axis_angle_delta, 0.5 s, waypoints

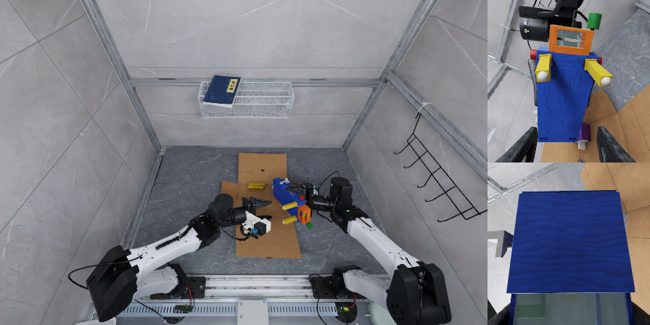R 265 -115 214, 27 94 -22, -45 -7 -89, 84. L 204 -28 242, 27 -95 -17, -59 -2 -80, 55. Camera -114 64 889, 64 -1 -77, 0 -100 1

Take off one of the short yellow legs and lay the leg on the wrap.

right position: 0.0 0.0 0.0; rotation: -0.42 0.74 -0.52 0.1; gripper: 7.0
left position: -1.3 -0.5 2.9; rotation: -0.41 -0.86 0.31 9.9; gripper: 5.5
